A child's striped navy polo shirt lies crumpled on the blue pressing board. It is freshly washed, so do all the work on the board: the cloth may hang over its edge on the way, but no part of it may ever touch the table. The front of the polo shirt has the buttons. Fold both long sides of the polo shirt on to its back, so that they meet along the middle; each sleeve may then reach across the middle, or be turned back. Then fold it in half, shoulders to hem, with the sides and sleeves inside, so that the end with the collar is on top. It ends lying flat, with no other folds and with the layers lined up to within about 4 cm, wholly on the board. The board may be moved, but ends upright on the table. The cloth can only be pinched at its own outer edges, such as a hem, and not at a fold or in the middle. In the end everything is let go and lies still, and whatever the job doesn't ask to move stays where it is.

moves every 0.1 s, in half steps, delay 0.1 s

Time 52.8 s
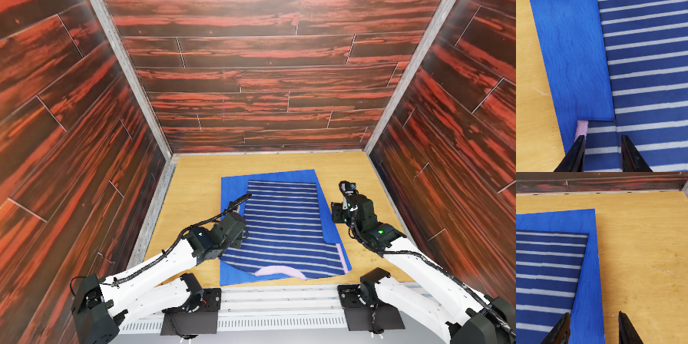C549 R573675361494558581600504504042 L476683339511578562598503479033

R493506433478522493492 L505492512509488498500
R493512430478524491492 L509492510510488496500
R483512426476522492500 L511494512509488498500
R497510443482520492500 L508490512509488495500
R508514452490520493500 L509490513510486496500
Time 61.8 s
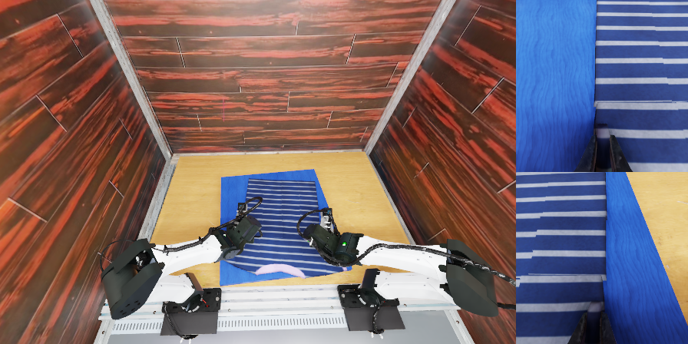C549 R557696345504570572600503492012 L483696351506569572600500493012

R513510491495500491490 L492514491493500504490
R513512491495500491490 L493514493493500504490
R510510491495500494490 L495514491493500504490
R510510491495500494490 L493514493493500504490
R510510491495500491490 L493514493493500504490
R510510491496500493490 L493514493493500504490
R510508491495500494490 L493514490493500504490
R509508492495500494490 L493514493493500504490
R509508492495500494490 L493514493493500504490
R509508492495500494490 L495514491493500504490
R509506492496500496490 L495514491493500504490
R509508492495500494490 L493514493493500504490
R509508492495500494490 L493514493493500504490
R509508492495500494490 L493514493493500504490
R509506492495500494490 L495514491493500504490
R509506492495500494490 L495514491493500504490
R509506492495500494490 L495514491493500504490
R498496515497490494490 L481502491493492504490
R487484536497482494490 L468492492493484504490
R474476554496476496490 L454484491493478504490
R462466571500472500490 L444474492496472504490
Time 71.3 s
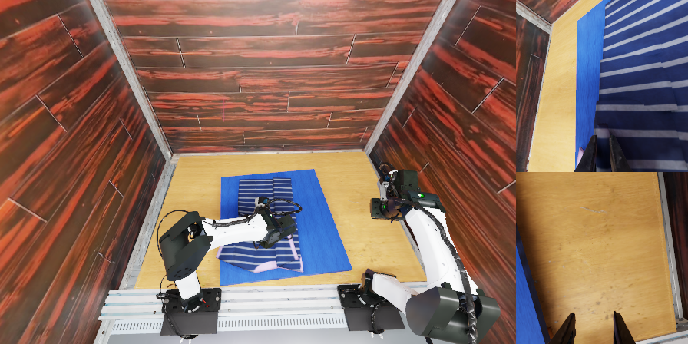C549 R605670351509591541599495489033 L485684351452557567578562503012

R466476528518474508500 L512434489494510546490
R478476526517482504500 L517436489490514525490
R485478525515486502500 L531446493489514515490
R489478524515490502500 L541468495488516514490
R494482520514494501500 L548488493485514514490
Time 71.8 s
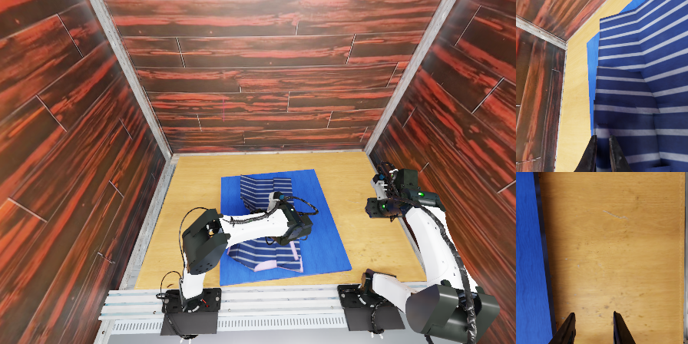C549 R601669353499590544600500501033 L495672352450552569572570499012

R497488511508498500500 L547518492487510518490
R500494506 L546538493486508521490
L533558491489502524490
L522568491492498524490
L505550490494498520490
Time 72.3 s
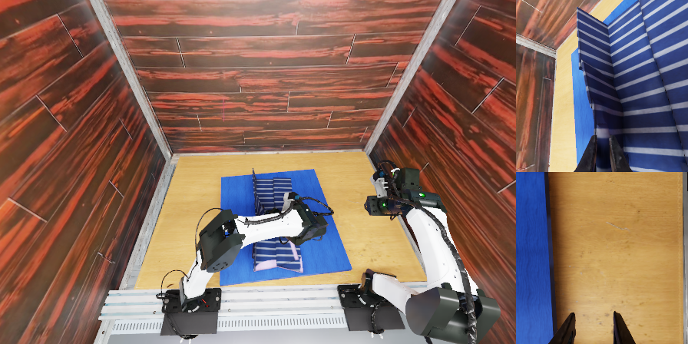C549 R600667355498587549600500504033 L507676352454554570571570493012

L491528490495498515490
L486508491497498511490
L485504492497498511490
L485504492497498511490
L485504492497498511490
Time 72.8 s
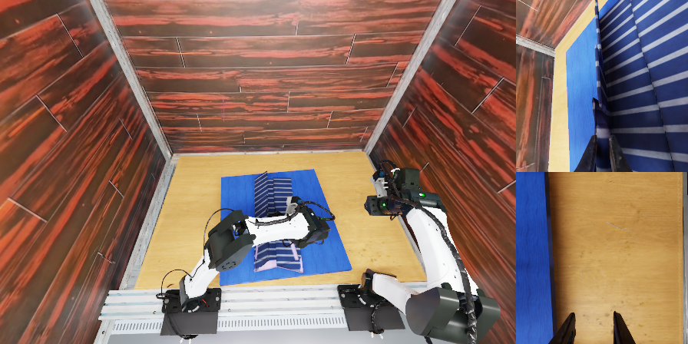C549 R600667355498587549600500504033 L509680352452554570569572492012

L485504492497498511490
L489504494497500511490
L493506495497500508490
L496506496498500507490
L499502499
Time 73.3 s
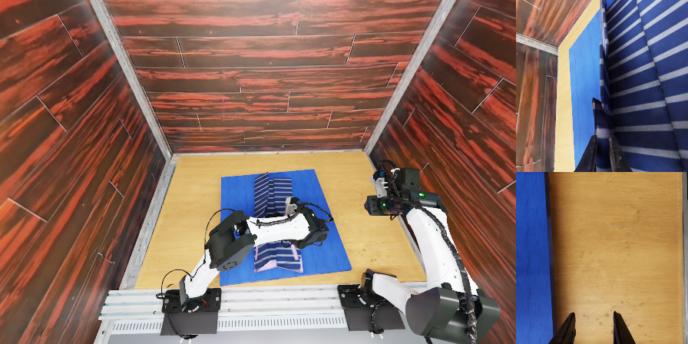C549 R600667355498587549600500504033 L507681351449552569566575492012

hold
hold
hold
hold
hold
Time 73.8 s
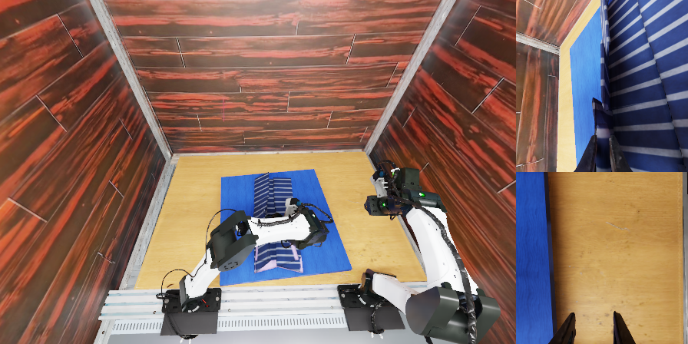C549 R600667355498587549600500503033 L507681351448552568565576492012

hold
L500500500501500499523
L500500500501500499523
L500500500501500499518
hold
hold
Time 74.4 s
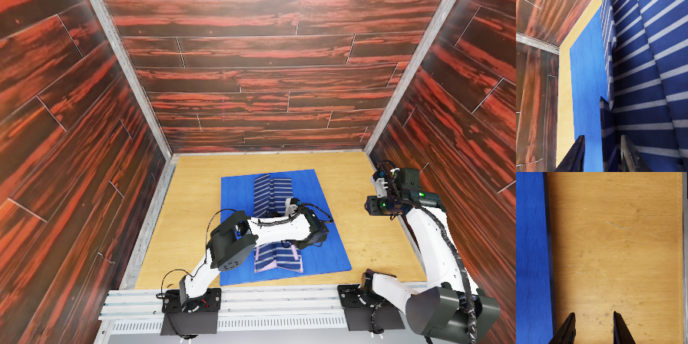C549 R601667355498588548600500503033 L507681351449552568565575492033

hold
L509470486495508491500
L518438475491516481500
L471426472493504474500
L420420476494490467500
L362446489492482461500
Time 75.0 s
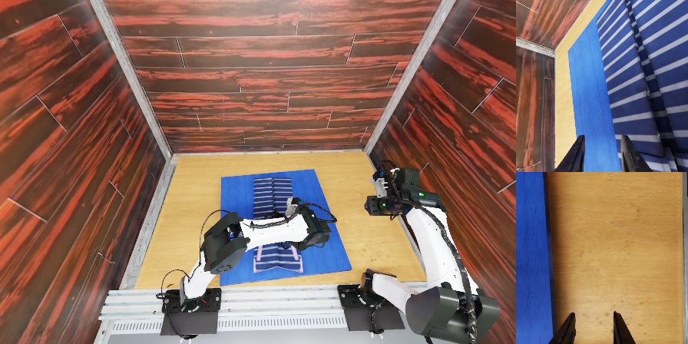C549 R601667355498588548600500503033 L506674348455556569570571488033

L334476500489478456500
L328494509488480446500
L344498511488488437500
L359500513490494433500
L368502516490500436500
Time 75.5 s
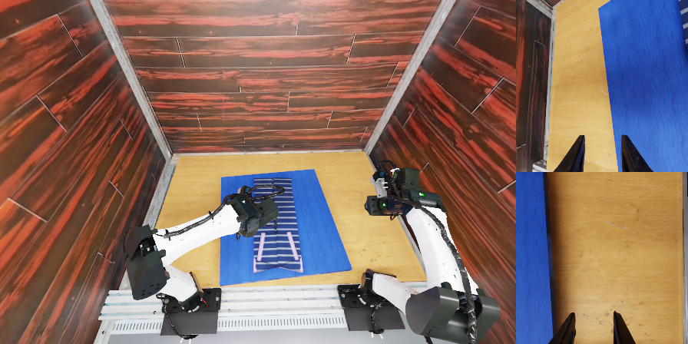C549 R601667355498588548600500503033 L467668346460572557588548501033

L385502519491506440500
L399502523492514444500
L411500525495522447500
L418496529501526448500
L466492528506532462500
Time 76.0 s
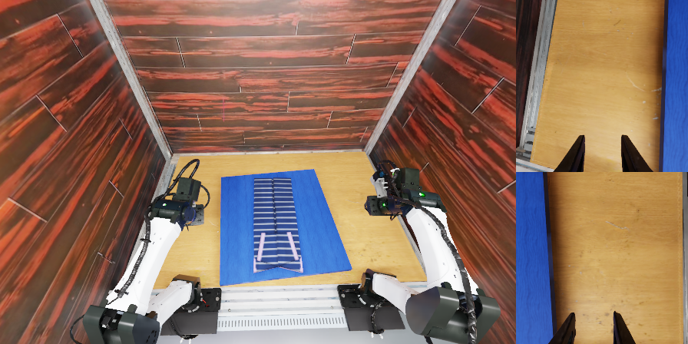C549 R601667355498588548600500503033 L433670345479588543597515518033

L509482533514536476500
L537474537519538488500
L524468532521526494500
L514468530520516498500
L510468529520512498500
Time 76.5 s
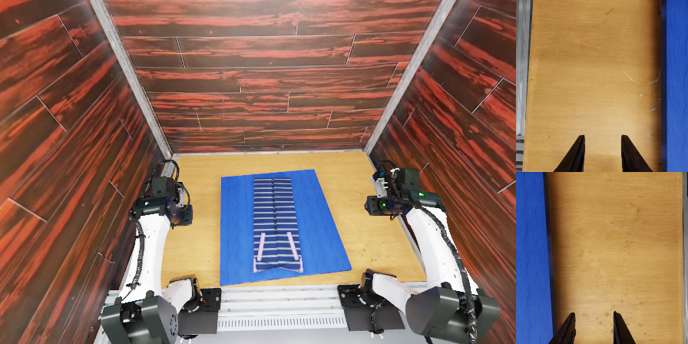C549 R601667355498588548600500503033 L430672346495591541600502509033

L505472526518508499500
L502480517514504501500
L501490510507502502500
L500496503
hold
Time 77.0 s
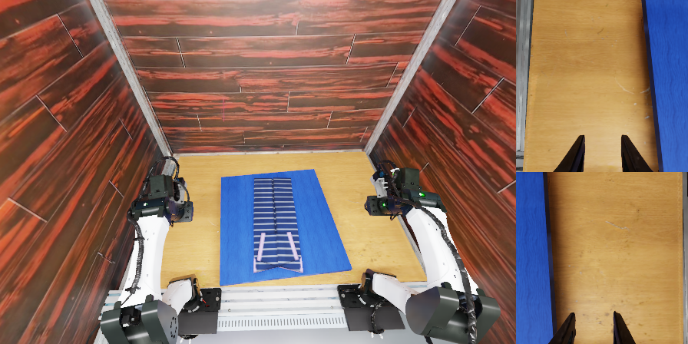C549 R601667355498588548600500503033 L431668349498587549600501504033

hold
hold
R453504478503470503500
R406508457507442507500
R364512435508416512500
R348518420508406514500
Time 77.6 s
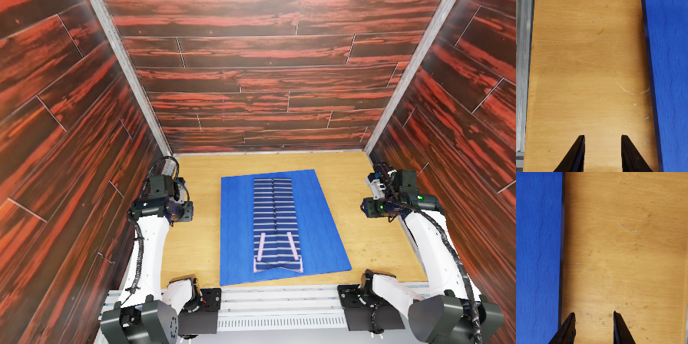C549 R594667352491586550598501518033 L431668349498587549600501504033

R346520419506402516500
R346524419504402516500
R349522419504402516500
R350520420506404516500
R353516423509406519500
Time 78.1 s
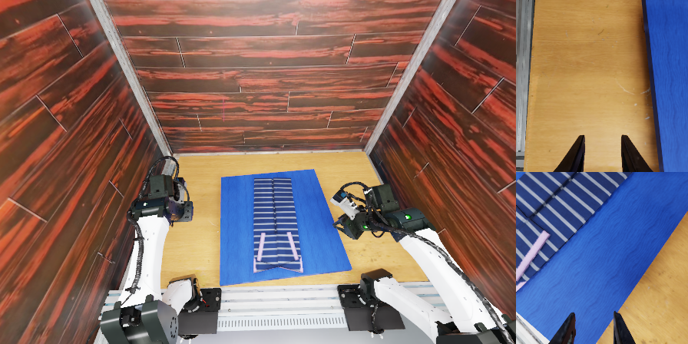C549 R564669337456582535568505573033 L431668349497587549600501504033

R354512428511408520500
R353510432511408520500
R351510433511408520500
R353516432511408520500
R354514430513410523500
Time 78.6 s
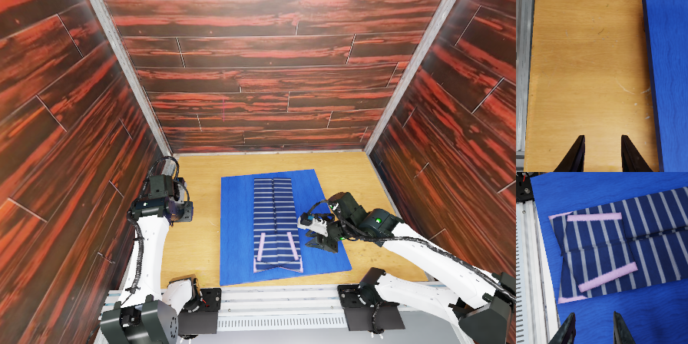C549 R536673323438578503513506599033 L431668349497587549600501504033

R357524436513436523500
R358530440510462523500
R401518463508484520500
R444508489505498514500
R480500508504506510500
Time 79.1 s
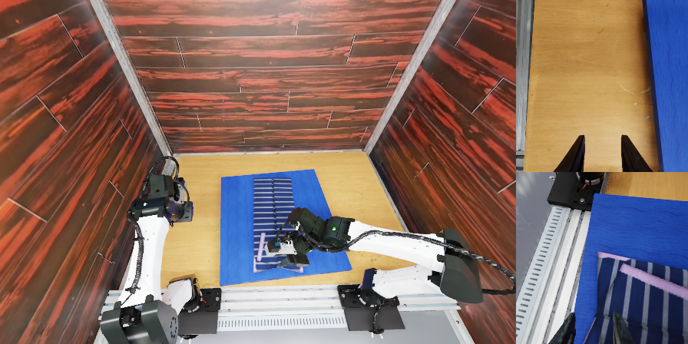C549 R513681310435574482477503597033 L431668349497587548600501504033

R491500508501504507500
R498506504
R501508501
R503508497
hold
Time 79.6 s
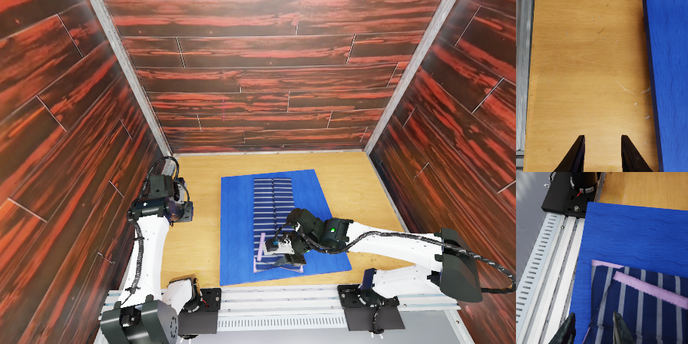C549 R511681311433572485478501598033 L431668349497587548600501504033

hold
hold
hold
hold
hold
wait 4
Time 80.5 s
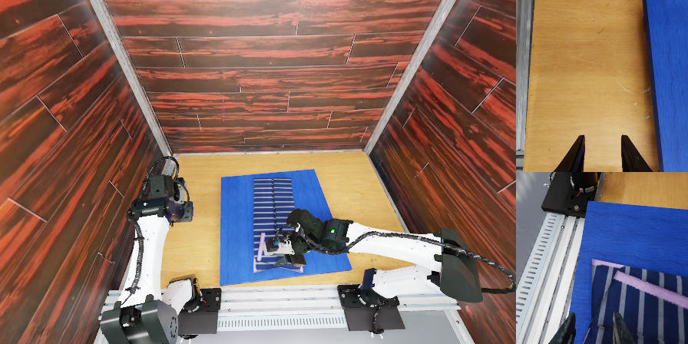C549 R511681311432572485478501598033 L431668349497587548600501504033

hold
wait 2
R489522494
R479540486
R479540489
R474542489
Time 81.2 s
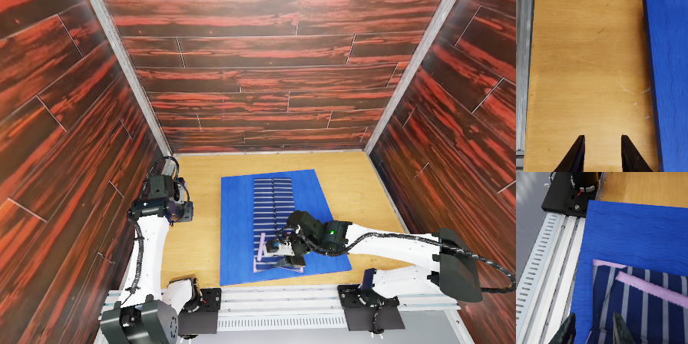C549 R510684310432572483478502598033 L431668349497587548600501504033

R472538496
R469538496506504500500
R476532498506504500500
R477526502506504500500
R479522503506504500500
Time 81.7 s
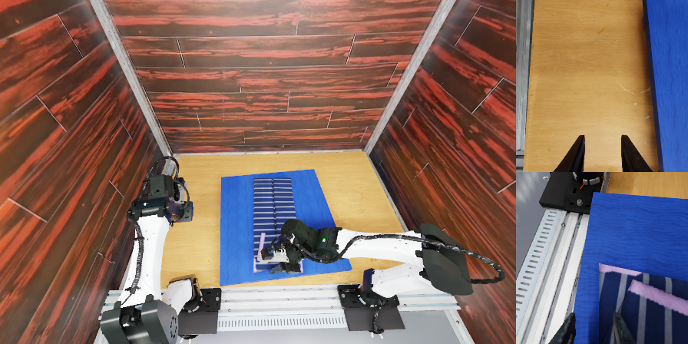C549 R507690307432572483478503597033 L431668349497587548600501504033

R479524503
R483526499
R487528501
R490528501
R491526502
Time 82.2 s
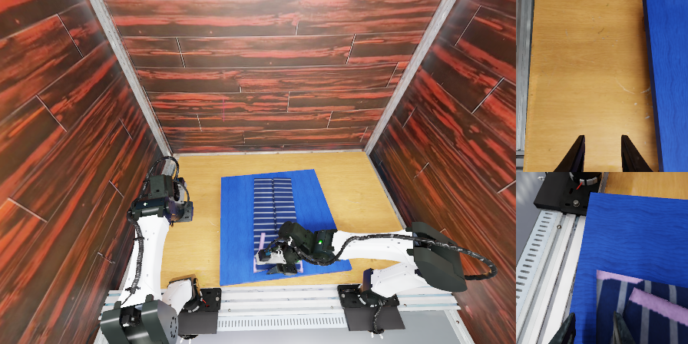C549 R505693307432571484478502598033 L431668349497587548600501504033

R491520502
R493516501
R496518501
R497518500
R497518500
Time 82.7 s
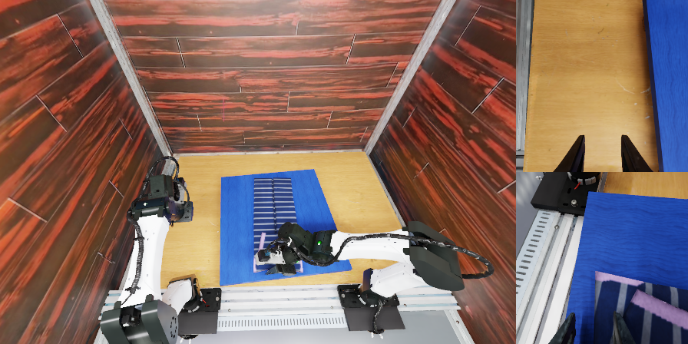C549 R504694307431570484479501598033 L431668349497587548600501504033

R500516500
R503514500
R506514500499502493500
R507514499499500493500
R509512498497500494500
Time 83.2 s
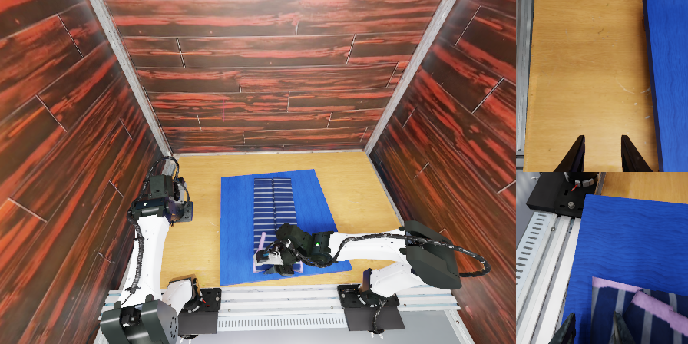C549 R503694308430570486479499598033 L431668349497587548600501504033

R511512498497500494500
R510512496497500494500
R510510496497500494500
R509510498497500494500
R509508498
R509508498
R507508499
R507508499
R507508499
R507506499
R507508499
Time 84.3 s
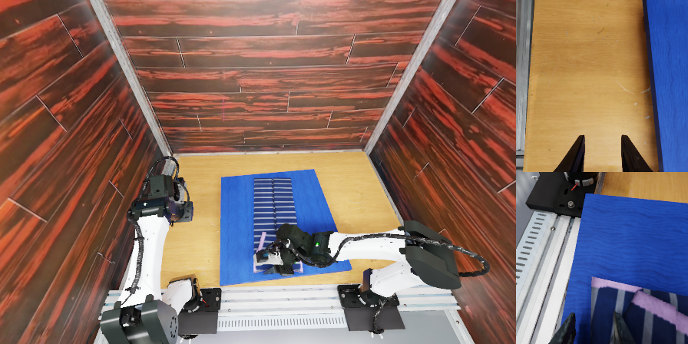C549 R503695308430570486479499598033 L431668349497587548600501504033

R506506497
R504506499
R504506499
R506506500
R504506499
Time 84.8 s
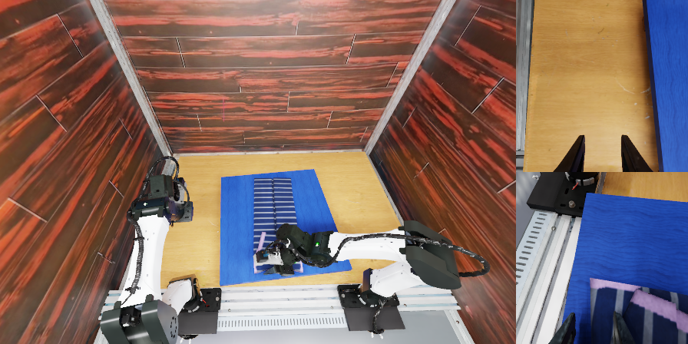C549 R503695307431570485479499598033 L431668349497587548600501504033

R504506499
R504506499
R504506499
R504506499500500497466
R504506499500500497466
R501502499500500500487
R503502500500500500488
R503502500500500500488
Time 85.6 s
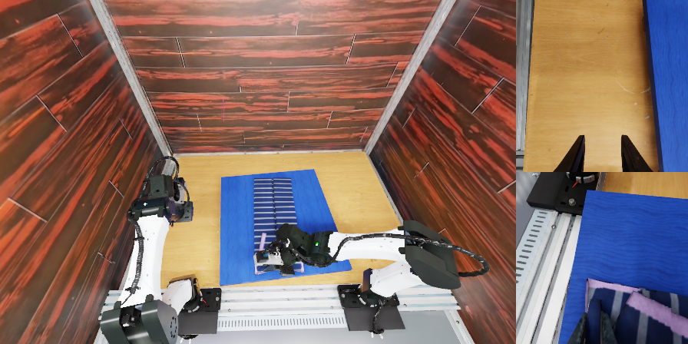C549 R503695307431571485479500598012 L431668349497587548600501504033

R503502500500500500488
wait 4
R503460506479500498490
R504416513458500498490
R502376517438500500490
R486340521432498509490
R472316529440496523490
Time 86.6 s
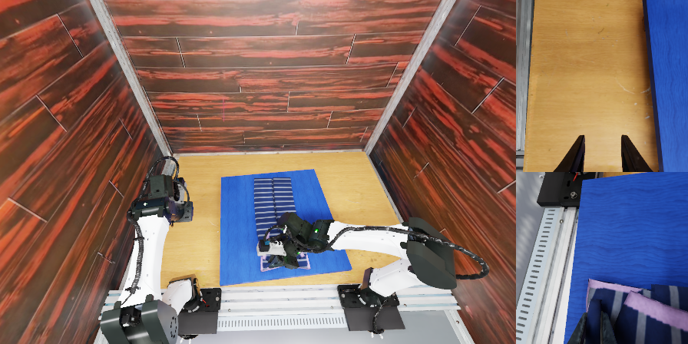C549 R508690310439574472484523596012 L431668349497587548600501504033

R469310534449496530490
R476318544456496532490
R477324551462496535490
R477330567477496537490
R480334573491498538490
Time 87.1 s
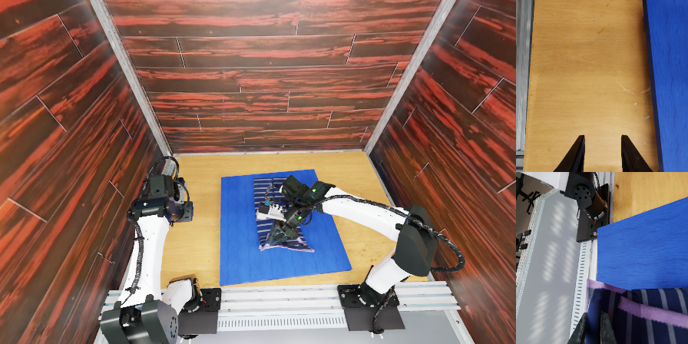C549 R507666322435560453491555583012 L431668349497587548600501504033

R481342583503500538490
R484348589508502539490
R485364598510502534490
R486376606511504533490
R488392611516510529490
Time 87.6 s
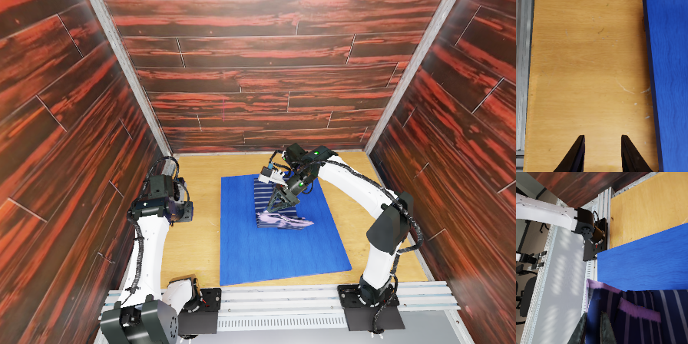C549 R506647342428552454493560580012 L431668349497587548600501504033

R491404614520516528490
R492418619524522526490
R489430627527526527490
R486454632527528524490
R484470639532530523490
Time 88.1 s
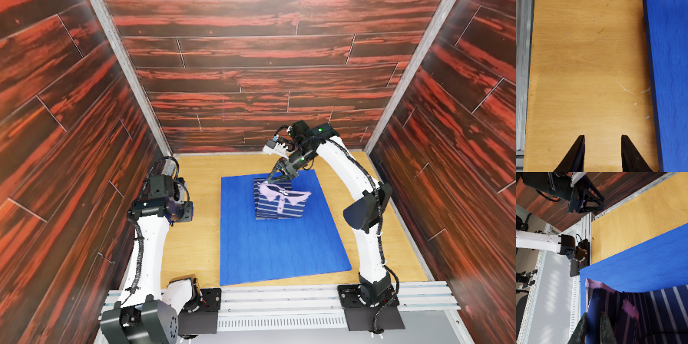C549 R506640365421551467503559581012 L431668349497587548600501504033

R482494637536524521490
R479508636543518520490
R475530626542510519490
R471546619540504517490
R468550603539500516490
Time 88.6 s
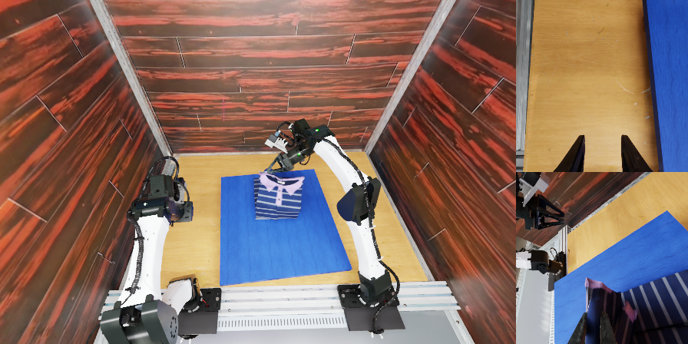C549 R506653385418552478515558580012 L431668349497587548600501504033

R467548591540496517490
R467530577540494520490
R469520567539492521490
R471518560537492523490
R469522555536490521490
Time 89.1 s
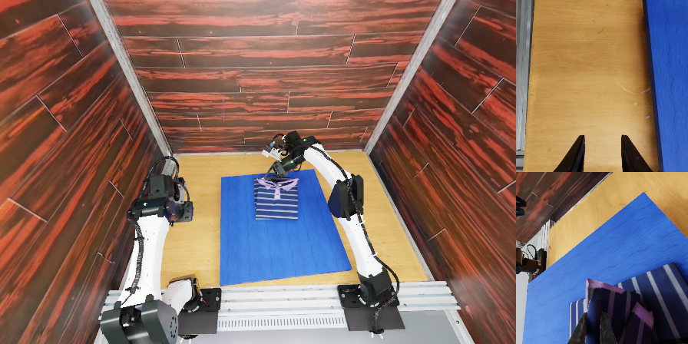C549 R504675394419554476517559579012 L431668349497587548600501504033

R473494550537492523490
R474472546537494523490
R476450541537496523490
R477440540536496524490
R479442539536496524490
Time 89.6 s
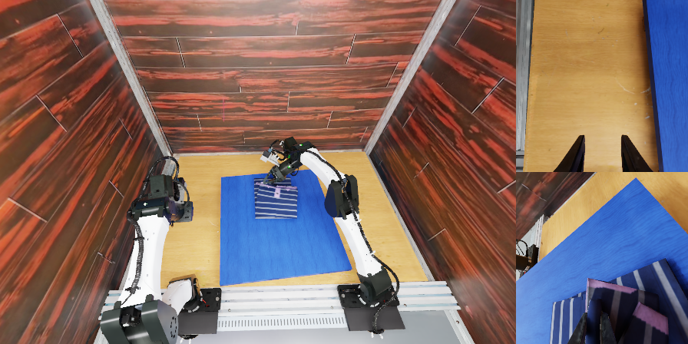C549 R503683396420555475516559579012 L431668349497587548600501504033

R477442537536496524490
R479444536533496521490
R482448530529496520490
R486456524522498515490
R491480514512498510490
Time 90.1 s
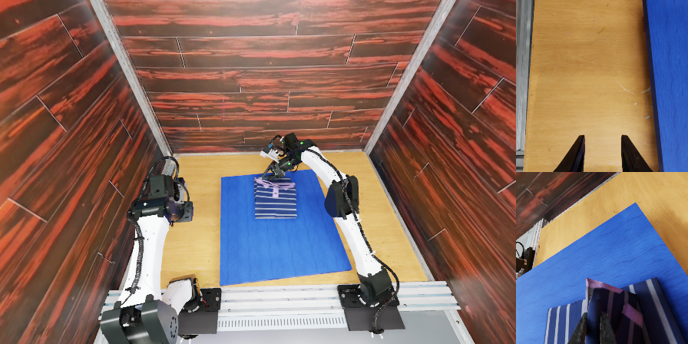C549 R501677399417551480510551585012 L431668349497587548600501504033

R495492507507500505490
R497496503
hold
R501494499
R501492499
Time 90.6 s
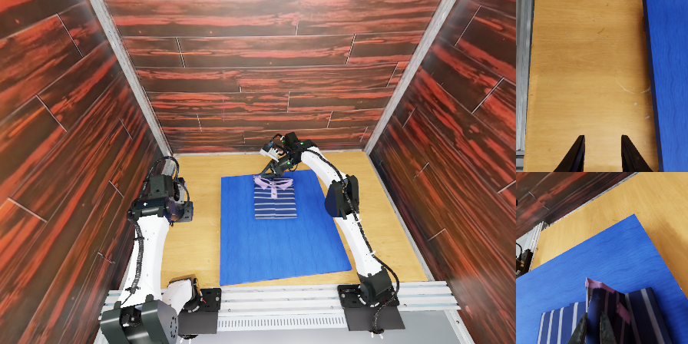C549 R500677401415549481508548587012 L431668349497587548600501504033

R501492499
R501492499
R501494499
R501496499
hold
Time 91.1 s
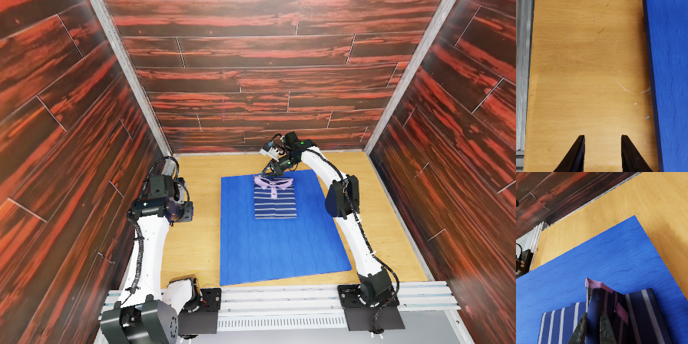C549 R500676400415549481508548588012 L431668349497587548600501504033

hold
hold
hold
hold
hold
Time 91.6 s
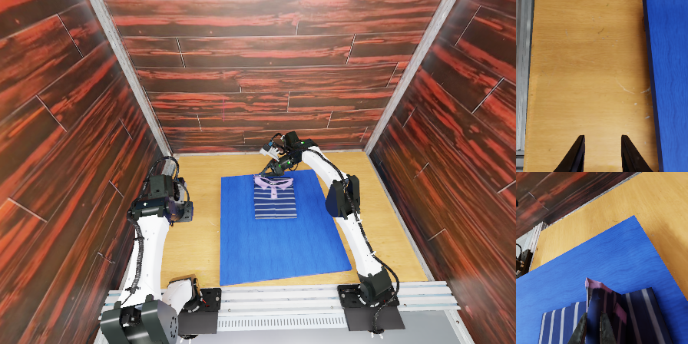C549 R500676400415549482508547588012 L431668349497587548600501504033

hold
R501504507500502500490
R502506514501504499490
R501508518
R502510523503506500490
R503512527503506500490
R503526527501508499490
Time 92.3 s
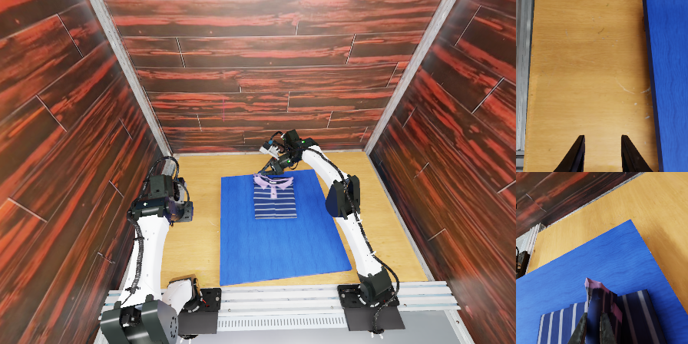C549 R500674402415550484510545589012 L431668349497587548600501504033

R503524524501506499490
R501524518
R501518513
R501518510
R501518510
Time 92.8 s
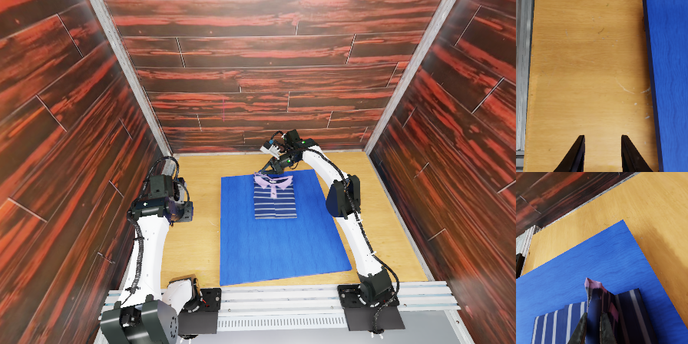C549 R501675404415550487513545589012 L431668349497587548600501504033

R501518507
R503518506
R501518504
R500518503
R499516501
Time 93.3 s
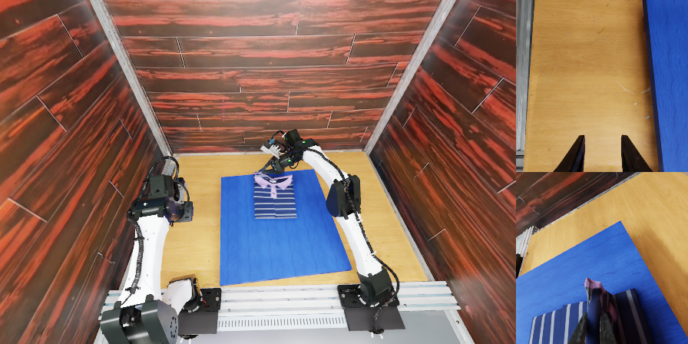C549 R501676405414550488513544589012 L431668349497587548600501504033

R499510501
R499506501
hold
hold
hold
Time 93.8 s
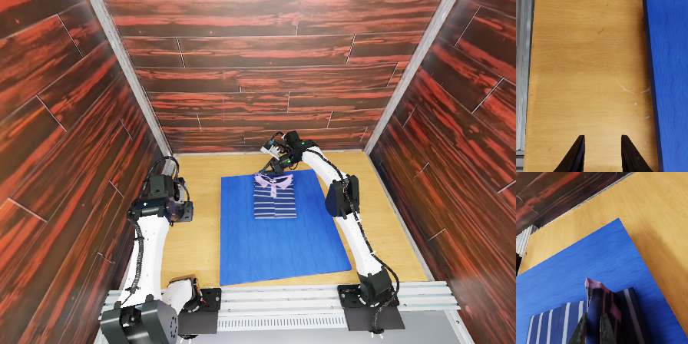C549 R501678406415550487513545588012 L431668349497587548600501504033

hold
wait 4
R500500497500500500523
R500498497500500500523
R500500497500500500518
hold
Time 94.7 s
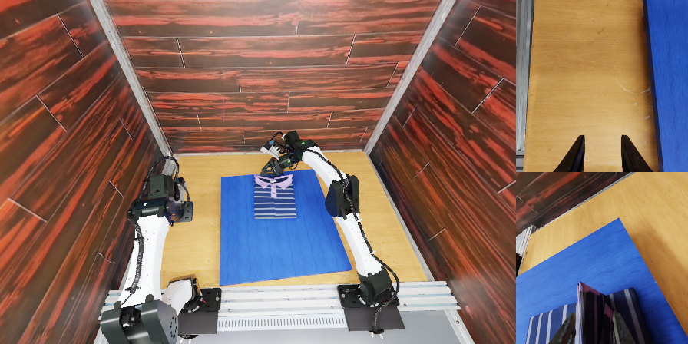C549 R501678405415550487513545588033 L431668349497587548600501504033

hold
R499494499
R517458504506504500500
R535428506507508499500
R568416489503514494500
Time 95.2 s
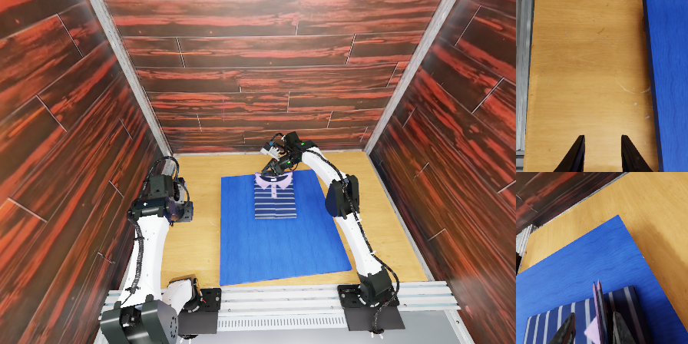C549 R501679405415551487514546588033 L431668349497587548600501504033

R596404474502520490500
R612416454503528486500
R611436449508534482500
R621464440508546476500
R634480442508556471500
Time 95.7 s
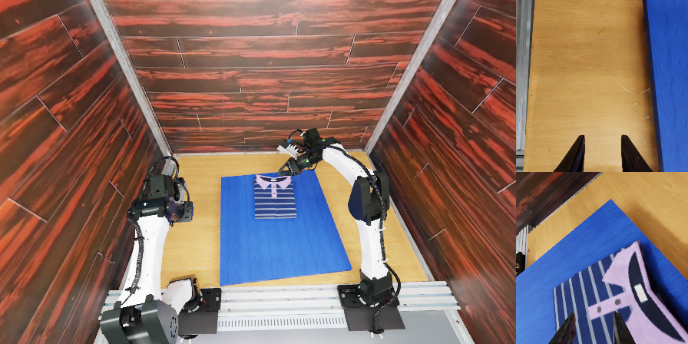C549 R521669396419559498532546583033 L431668349497587548600501504033

R647484441508562468500
R656478448510566466500
R661480447510568464500
R661490441506568462500
R663496434503570462500
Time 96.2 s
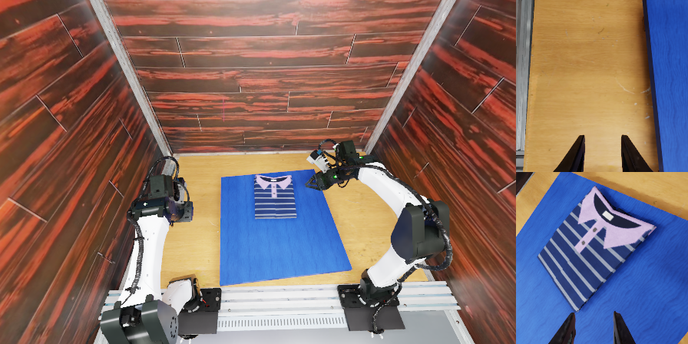C549 R551667380438574526568534565033 L431668349497587548600501504033

R667502428499570463500
R672504421494570462500
R672506415494570462500
R669508409492568461500
R670512404490568463500
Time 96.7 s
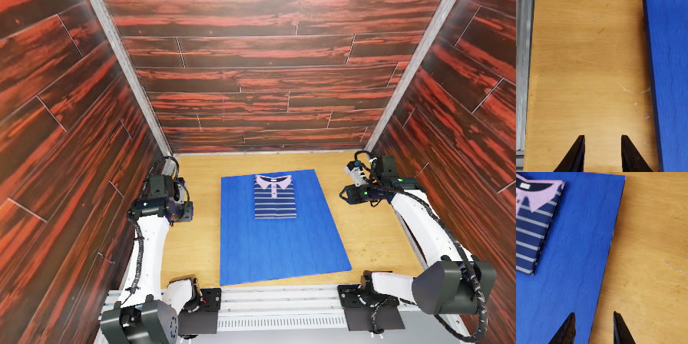C549 R583666365473583548595514529033 L431668349497587548600501504033

R616510431491548473500
R561508460492526483500
R516508482492508491500
R506506492493504495500
R503504494
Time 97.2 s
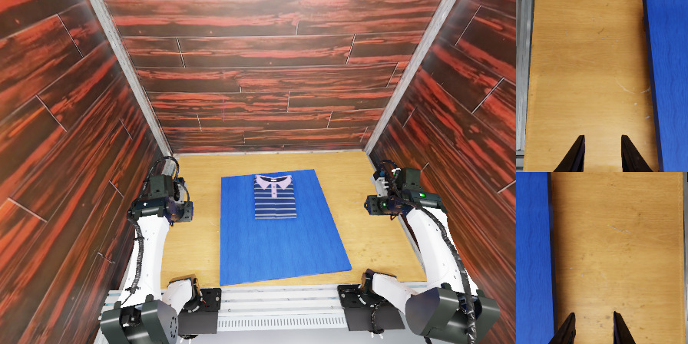C549 R600667356497587550600501504033 L431668349497587548600501504033

R502502496
hold
hold
hold
R500496503
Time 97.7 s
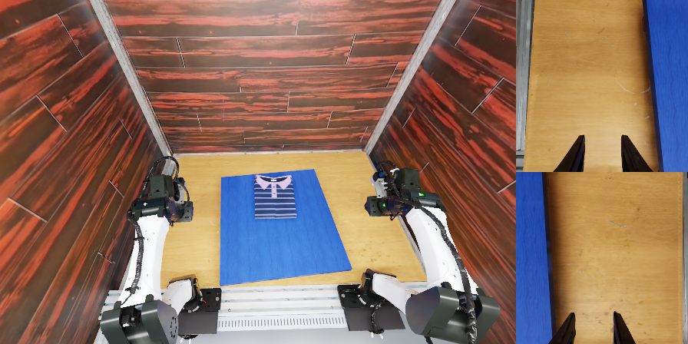C549 R601668355498588548600500503033 L431668349497587548600501504033

R500496503
R500496503
R500494503
R500494503
R500494503
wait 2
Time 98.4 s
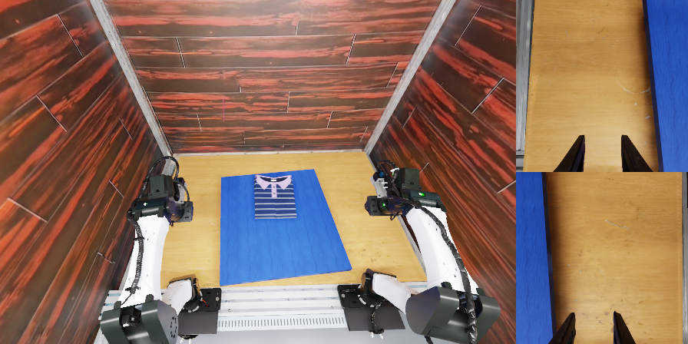C549 R601667355499588548600500503033 L431668349497587548600501504033

hold
hold
hold
hold
hold
